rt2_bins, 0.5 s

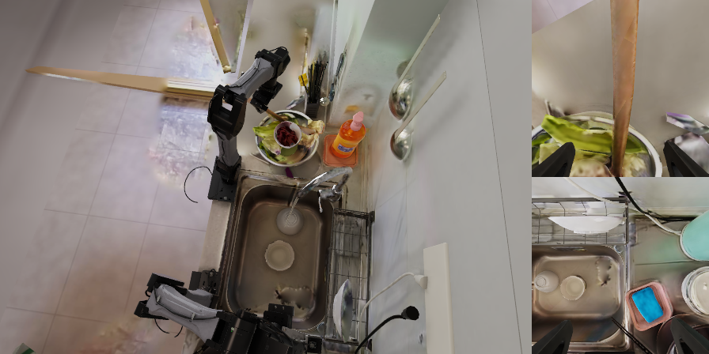R 273 -273 527, 47 0 -88, 0 -100 0, 92. L 104 517 352, -9 3 -100, 39 92 0, 83. Camera 203 -189 1428, -5 35 -94, 99 14 0

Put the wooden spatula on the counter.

0 128 128 128 128 128 128 0 127 129 83 127 129 123 26
